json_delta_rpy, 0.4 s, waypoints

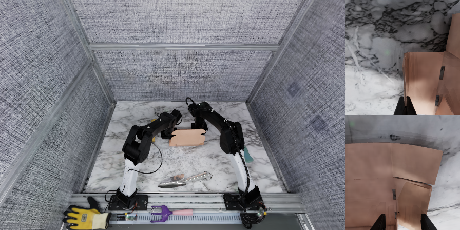R 393 -106 38, -12 -6 -99, 3 -100 6, 40. L 371 93 35, 12 1 -99, 4 -100 -1, 2. Camera -124 72 881, 64 0 -77, 0 -100 0

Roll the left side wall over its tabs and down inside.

{"right": {"position": {"x": -3.6, "y": -4.6, "z": -27.3}, "rotation": {"roll": -0.9, "pitch": 2.0, "yaw": 0.7}, "grip": 0.44}, "left": {"position": {"x": 0.4, "y": 0.6, "z": 0.6}, "rotation": {"roll": 0.0, "pitch": 0.1, "yaw": 0.1}, "grip": 0.00}}
